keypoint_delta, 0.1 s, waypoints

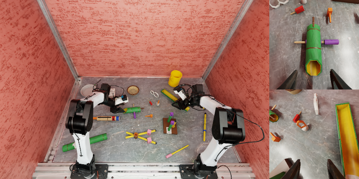R 297 797 525, -57 73 38, 72 22 66, 45. L -76 822 501, 70 71 7, 10 0 -100, 58. Camera 883, 1 77 63, 100 -1 0

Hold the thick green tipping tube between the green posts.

R465519524497504479482486507 L501500500498501495496501504
